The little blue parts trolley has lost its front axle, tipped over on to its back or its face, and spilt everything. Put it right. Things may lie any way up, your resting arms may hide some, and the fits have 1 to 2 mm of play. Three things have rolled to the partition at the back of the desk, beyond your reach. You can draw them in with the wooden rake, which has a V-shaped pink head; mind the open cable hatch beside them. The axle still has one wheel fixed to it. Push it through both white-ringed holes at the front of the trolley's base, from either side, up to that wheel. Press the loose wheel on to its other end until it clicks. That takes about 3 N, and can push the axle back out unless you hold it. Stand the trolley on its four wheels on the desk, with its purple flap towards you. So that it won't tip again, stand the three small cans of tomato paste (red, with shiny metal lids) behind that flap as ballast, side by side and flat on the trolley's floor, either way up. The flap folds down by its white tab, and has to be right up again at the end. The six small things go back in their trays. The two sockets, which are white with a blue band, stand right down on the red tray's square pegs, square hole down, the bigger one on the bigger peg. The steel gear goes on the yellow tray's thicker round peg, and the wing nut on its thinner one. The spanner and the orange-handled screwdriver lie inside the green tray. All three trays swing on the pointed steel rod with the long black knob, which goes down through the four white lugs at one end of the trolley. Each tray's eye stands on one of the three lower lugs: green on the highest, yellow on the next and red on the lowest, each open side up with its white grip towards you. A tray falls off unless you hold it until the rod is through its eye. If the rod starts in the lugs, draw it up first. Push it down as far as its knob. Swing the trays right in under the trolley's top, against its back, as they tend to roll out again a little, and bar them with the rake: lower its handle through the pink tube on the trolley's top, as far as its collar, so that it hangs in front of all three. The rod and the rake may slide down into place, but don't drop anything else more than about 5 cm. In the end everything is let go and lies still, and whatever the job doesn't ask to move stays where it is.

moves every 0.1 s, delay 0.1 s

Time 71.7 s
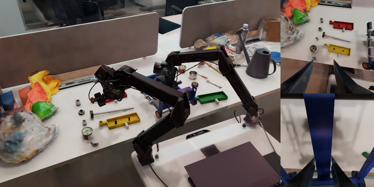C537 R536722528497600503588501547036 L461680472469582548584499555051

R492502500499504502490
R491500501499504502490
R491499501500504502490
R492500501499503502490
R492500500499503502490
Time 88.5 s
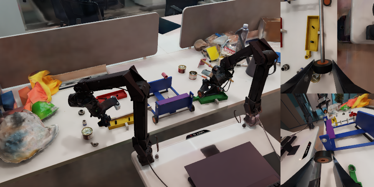C537 R580708523419534452460527587043 L460709469535590525542509410044

R498497501
hold
hold
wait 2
L504500502500501500490
L508501504
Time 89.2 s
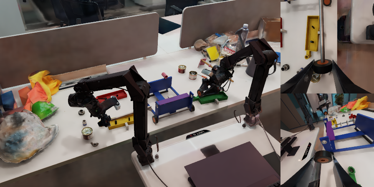C537 R579707523419533452459526587043 L460709469536590525542509410044

L510501505500502500490
L509500505500502501490
L504500504
hold
L504500503
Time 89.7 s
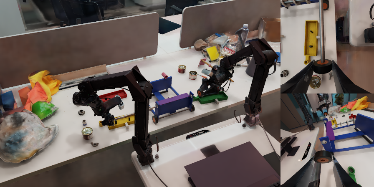C537 R579707523419533452459526587043 L464709471537590524539508408044

L510499506
L507499505
L506499505
L507500505
L508499506
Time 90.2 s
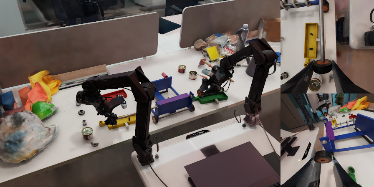C537 R579707523419533452459526587043 L469709472537590523539508408044

L504499504
L503499504
L504500504
L505500505
L505499505
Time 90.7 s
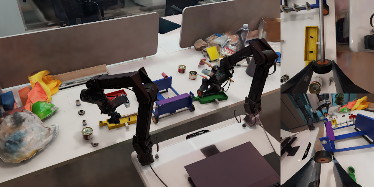C537 R579707523419533452459526587043 L472709474537590523539508408044

L504499504
L501499502
hold
hold
hold
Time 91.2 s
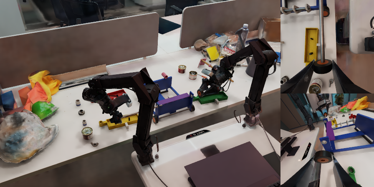C537 R579707523419533452459526587043 L473709474537590523539508408044

hold
hold
hold
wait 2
L510501506
L521501510
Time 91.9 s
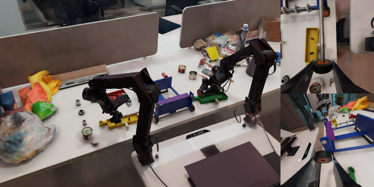C537 R579707523419533452459526587043 L474709475536590524539508408044

L530500514
L532500515
L522500511
L522500511
L527501513
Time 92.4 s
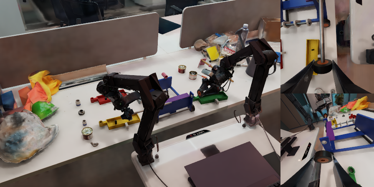C537 R579707523419533452459526587043 L487709481536590524539509408044

L524500512
L523500512
L524500513
L523500513
L512501508
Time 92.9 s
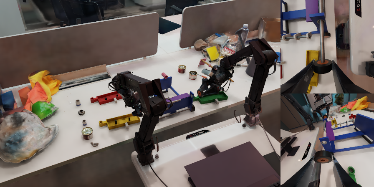C537 R579707523419533452459526587043 L500709487537590523538508408044

L509501507
L509500507
L510500508
L506501507
L505501507
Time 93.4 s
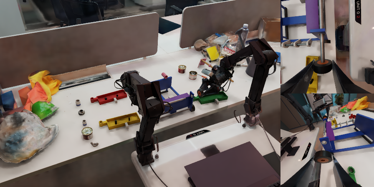C537 R579707523419533452459526587043 L506709489537590523539507408044

L504500506
L503500506
L503501506
L503501506
L500500505
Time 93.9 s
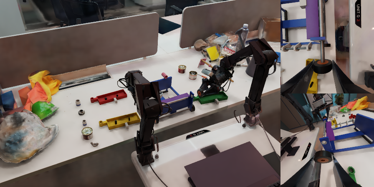C537 R579707523419533452459526587043 L509709490537590523539507408044

L497501504
L497501503
L497500504
L497500503
L496500503
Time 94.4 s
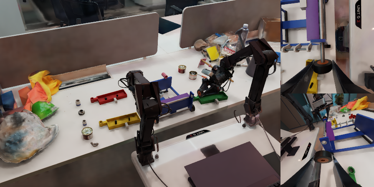C537 R579707523419533452459526587043 L509709491536590523540507409044

L497500503
L498500502
L498500502
L498500502
L498500502
L498500502
L499500502
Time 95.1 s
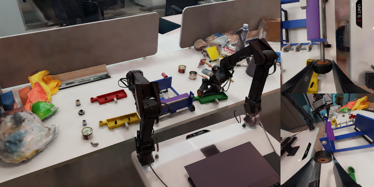C537 R579707523419533452459526587043 L509709491536591523539508408044

hold
hold
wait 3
R496500498 L502500501500500499490
R493500497499500501490 L504500501
R490501496 L506500502
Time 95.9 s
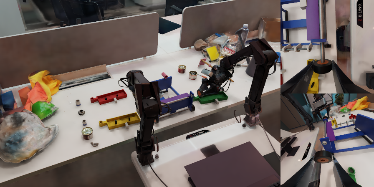C537 R578707522419533452459526587043 L509709492536591523540508408044

R489501496 L506500502501499498490
R493501498 L509500503
R497500500 L512500503
L514500504
L514500504
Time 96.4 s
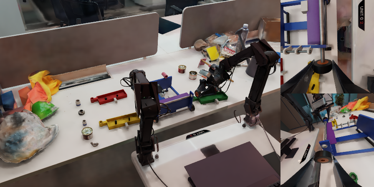C537 R576708522419533452459527587043 L512709494535590525540510409044

L510500501
L509500500
L509500500
L509499501
L509499501
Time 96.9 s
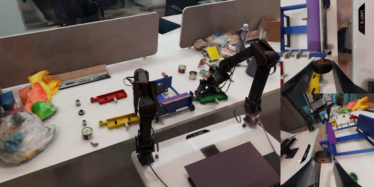C537 R576708522418532452459527587043 L516709496536590525540510409044

L509499501
L509499501
L507499500
L504499499
L503499498
